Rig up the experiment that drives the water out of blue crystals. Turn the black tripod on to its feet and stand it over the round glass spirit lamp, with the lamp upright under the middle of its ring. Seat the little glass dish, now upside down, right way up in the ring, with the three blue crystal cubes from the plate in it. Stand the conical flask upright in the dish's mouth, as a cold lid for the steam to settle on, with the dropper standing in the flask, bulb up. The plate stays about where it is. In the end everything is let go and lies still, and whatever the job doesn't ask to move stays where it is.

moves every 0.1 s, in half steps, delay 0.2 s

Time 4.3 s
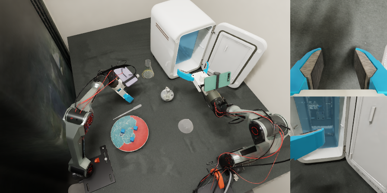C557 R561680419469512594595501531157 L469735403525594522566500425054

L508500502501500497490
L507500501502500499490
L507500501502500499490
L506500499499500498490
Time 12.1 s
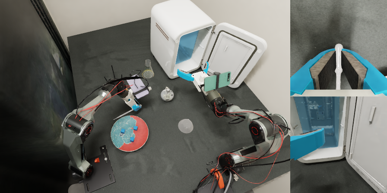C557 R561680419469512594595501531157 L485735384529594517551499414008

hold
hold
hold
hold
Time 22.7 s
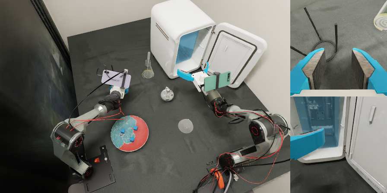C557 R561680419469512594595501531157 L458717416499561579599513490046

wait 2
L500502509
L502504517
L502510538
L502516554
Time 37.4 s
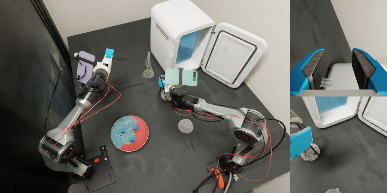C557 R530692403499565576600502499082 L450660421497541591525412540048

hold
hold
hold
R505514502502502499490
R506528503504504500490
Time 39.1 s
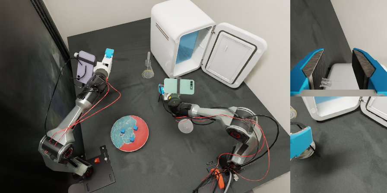C557 R531709404500564577600500499082 L450660421497541591525412540048

R502502499501502502526
R504504498498502501507
R505506497
R505506497
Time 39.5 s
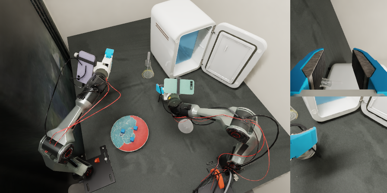C557 R530708404499563578600502499112 L450660421497541591525412540048

R505504497
R504504498
hold
hold
hold
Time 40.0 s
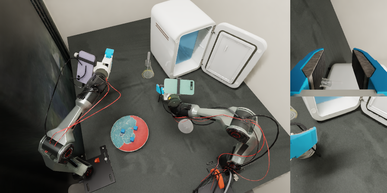C557 R530709404500563577600502499112 L450660421497541591525412540048

hold
R502498495 L504502500497500490540
R500496488 L509504500496498480540
R500482470 L529508498489498451540
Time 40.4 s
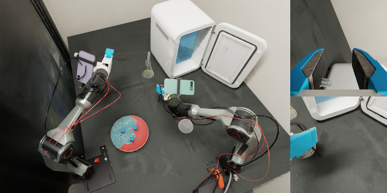C557 R531709404500564577600502499112 L450660421497541591525412540055

R501468456 L545512496484496429540
R513472436498500496500 L568504490481498406534
R527484424495500496500 L585494488479498395518
R549516407491498491500 L598480479477500392505
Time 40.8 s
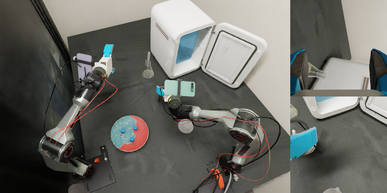C557 R531707399500564577600502499112 L452662420506547588500412547117

R563540395488498491500 L606470472475500391500
R571552384487496489507 L612462459471502393500
R572556377486494492507 L616454450468502392500
R567550372486490496500 L621448438462504393500
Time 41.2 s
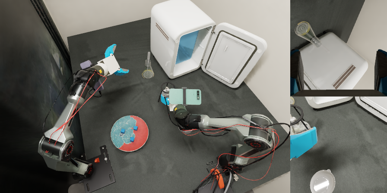C557 R540711381502569573600496501115 L469662416535549580449439560128

R566548371486486499500 L622448431459506395500
R563544370486478503500 L622448422452510399500
R562542371485472506500 L621450418446512402500
R555538388489466508500 L619450413439514406500
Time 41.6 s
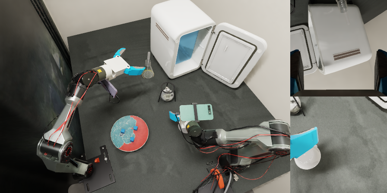C557 R549718362498574567599494510118 L486656408558540571429482568128

R549536405490464510500 L619452405436516407500
R532524442493474508500 L608454409437518418500
R519514469496484505500 L593456415439516426500
R507504487499494503500 L561464441455512447500
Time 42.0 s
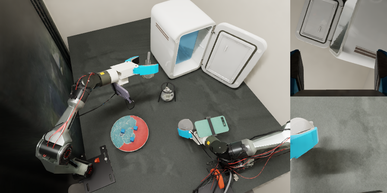C557 R558724343482578560595500530118 L504650395579525556439540568128

R503500496 L539476458470508466500
L517484477486504483500
L509492484493502492500
R504500503 L507494487
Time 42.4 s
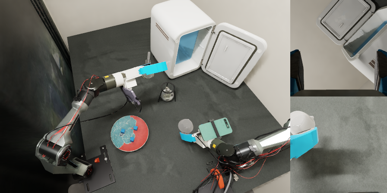C557 R559725340477578558594502535118 L514645388587514548457570557128

R504500503 L505496488
L505496488
L505496488
L504496491
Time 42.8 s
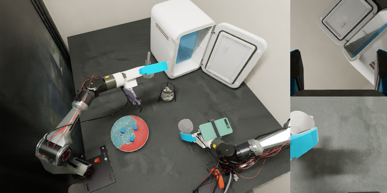C557 R560725340478578558594502534118 L514645387587514547458571556128

L502496495
hold
hold
hold
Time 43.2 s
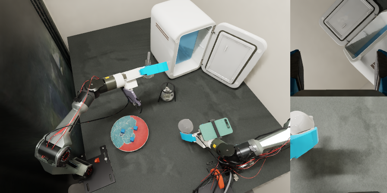C557 R560725340478578558594502534118 L515644386587513547459572556128

hold
R496500509
R493502517
R481508540502500499500
R467512557504498500500
R463520557
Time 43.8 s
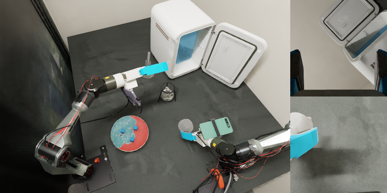C557 R560725344479578559595503530118 L515644386587513547459572556128

R463528550502494499500
R471532534
R478534523
R485526510
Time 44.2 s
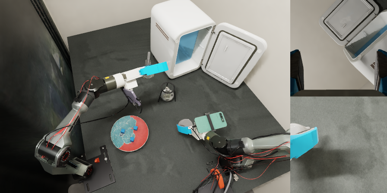C557 R556728353480576562595500531118 L515644386587513547459572556128

R490518503
R493512499497498499494
R496510497496498497494
R497510495496498497488
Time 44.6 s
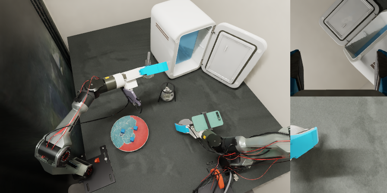C557 R555730355479576562595501531118 L515644386587513547459572556128

R495508496497498499488
R495508496497498499488
R495506496497498499488
R496502497497498499488
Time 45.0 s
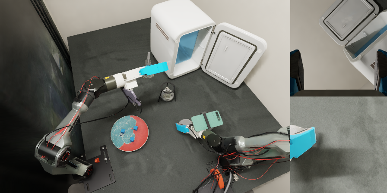C557 R555731355479577561595500532100 L515644386587513547459572556128

R497500499500500500488
R498500501500500500488
R498498501501500502488
R498496501501500502488
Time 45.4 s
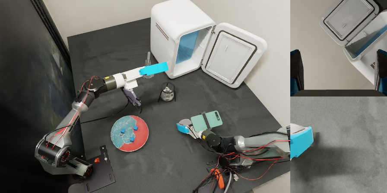C557 R555732354479577560595500532082 L515644386587513547459572556128

R498498501501500502488
R498498501500500500488
R498498501500500500494
R498498501500500500494
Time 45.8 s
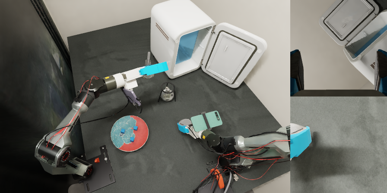C557 R555732354479577560595500532075 L515644386587513547459572556128

R498498501500500500494
R498498501500500500504
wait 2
R500490500
R501482502
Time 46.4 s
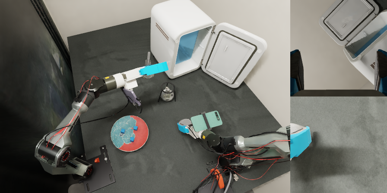C557 R555732354479577560595500532075 L515644386587513547459572556128

R499460503500504504500
R498438505499506507500
R489420513496518527500
R484410520493530545500
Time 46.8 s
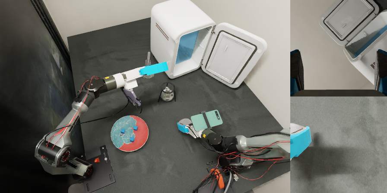C557 R553729354478577559595502533075 L515644386587513547459572556128

R474406528487542568500
R464400534484548584500
R451394536481548595500
R440388535479544600500
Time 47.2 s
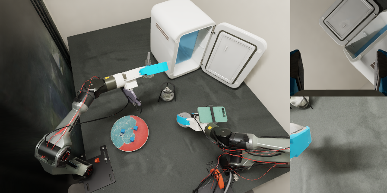C557 R551713359468572562594532511075 L515644386587513547459572556128

R438384536476542602500
R439382538474540603500
R443382542472536607500
R445382546470534608500
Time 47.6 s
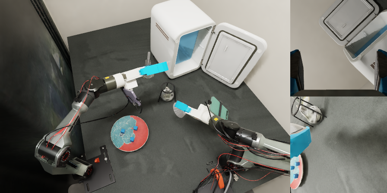C557 R544699365453560565570570486075 L515644386587513547459572556128

R449382548468530609500
R452386549466526610500
R458390553464522609500
R463392554462518610500
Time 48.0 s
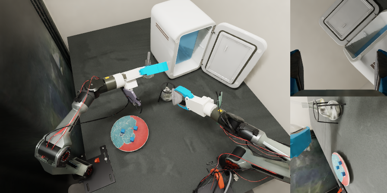C557 R538681375439538569510591460075 L515644386587513547459572556128

R469392556460514611500
R471390555460508611500
R473396547464502602500
R476400543468498595500
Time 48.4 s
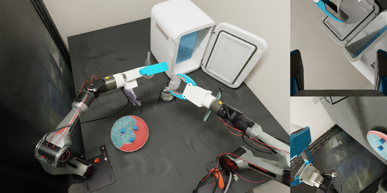C557 R534668386433516572456570444075 L515644386587513547459572556128

R484420529476496572500
R490438519485496552500
R492458507494496531500
R494470501500496516500
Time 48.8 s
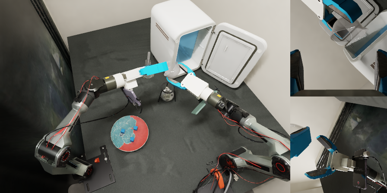C557 R532659392431501572434541436075 L515644386587513547459572556128

R496476497501498511500
R496476497502498508500
R495478496502498508500
R495478496502498508500
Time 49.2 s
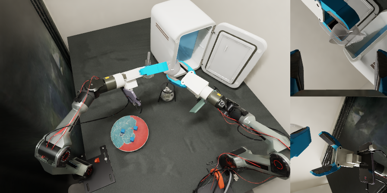C557 R532657393431498572432535435075 L515644386587513547459572556128

R495480496502498508500
R495484496501498506500
R496490497
R498496496
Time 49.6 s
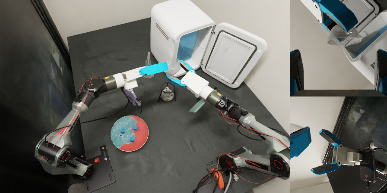C557 R531655393430496572431533435075 L515644386587513547459572556128

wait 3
L507504505
L514506508
L534514520500502500500
L549524535497502499500
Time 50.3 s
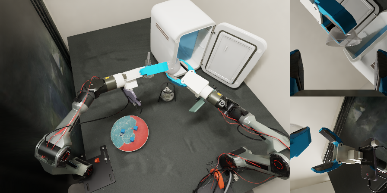C557 R531655392430495572431533435075 L516644385588513546460572556128

L554524541
L552520540
L542512532
L534504525500500500500
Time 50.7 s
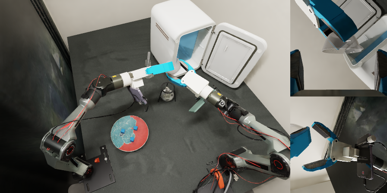C557 R531655392430495572431533435075 L523648389588514545461573555128

L521500518
L512500514
L506502511503500501493
L502504508502500504493
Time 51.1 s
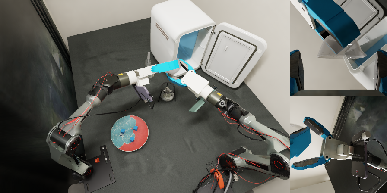C557 R531654392430495572431533435075 L528649392589513544461574555128

L502504508502500504486
L501502506501500502486
L501504506501500502486
L501506506501500502486
